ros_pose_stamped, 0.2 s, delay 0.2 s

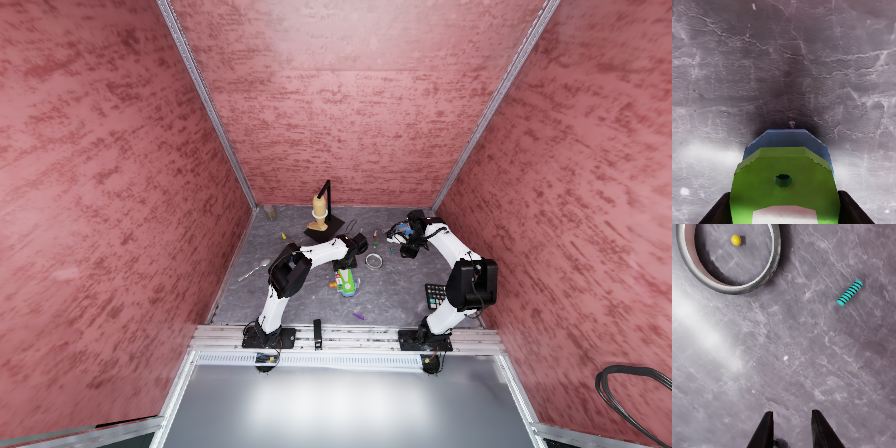R 327 -266 124, 10 8 -99, 83 -56 4, 23. L 299 13 47, 20 3 -98, 20 -98 1, 60. Camera -130 52 873, 64 0 -77, 1 -100 1
right_pose: {position: {x: 0.3272, y: -0.2664, z: 0.1236}, orientation: {x: -0.881, y: -0.469, z: -0.065, w: 0.012}}
right_gripper: {position: 0.0226}
left_pose: {position: {x: 0.2988, y: 0.0127, z: 0.0473}, orientation: {x: -0.990, y: -0.099, z: -0.101, w: 0.005}}
left_gripper: {position: 0.0602}

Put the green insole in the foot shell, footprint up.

right_pose: {position: {x: 0.3274, y: -0.2664, z: 0.1237}, orientation: {x: -0.880, y: -0.470, z: -0.066, w: 0.011}}
right_gripper: {position: 0.0213}
left_pose: {position: {x: 0.2923, y: 0.0121, z: 0.0426}, orientation: {x: -0.991, y: -0.102, z: -0.090, w: 0.003}}
left_gripper: {position: 0.0196}
